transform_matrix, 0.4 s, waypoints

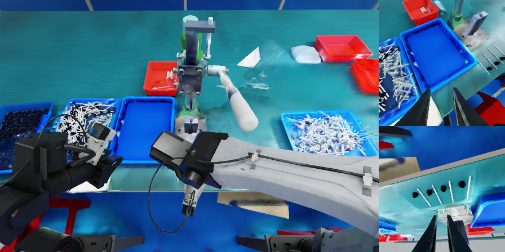R 211 -24 70, 31 -5 -95, 24 97 3, 20. L 231 217 110, 61 -35 -72, -50 -87 0, 42. Camera 51 1 580, 51 0 -86, 0 -100 0
right matrix: -0.919 0.244 0.311 0.211 0.239 0.969 -0.052 -0.024 -0.314 0.026 -0.949 0.070; gripper: 0.020
left matrix: 0.619 -0.499 0.607 0.231 -0.360 -0.866 -0.346 0.217 0.699 -0.004 -0.716 0.110; gripper: 0.042

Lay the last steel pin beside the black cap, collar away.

right matrix: -0.742 0.669 0.032 0.228 0.670 0.743 0.000 -0.148 -0.024 0.022 -0.999 0.082; gripper: 0.036
left matrix: 0.618 -0.500 0.607 0.231 -0.360 -0.866 -0.347 0.217 0.699 -0.004 -0.715 0.110; gripper: 0.043
